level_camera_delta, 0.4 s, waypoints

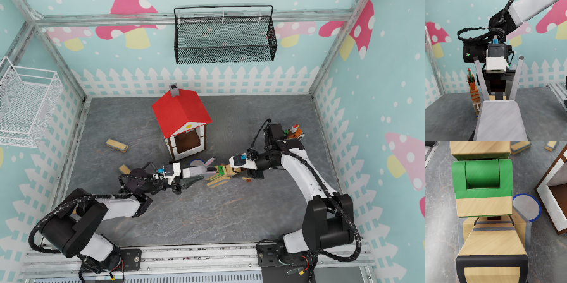R 93 825 369, -79 62 -3, -16 -15 98, 31. L -31 759 332, 97 -16 17, 19 14 -97, 28. Camera 986, 1 86 51, 100 -2 0

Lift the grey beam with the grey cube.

R494498488496494499469 L503480508507497496472
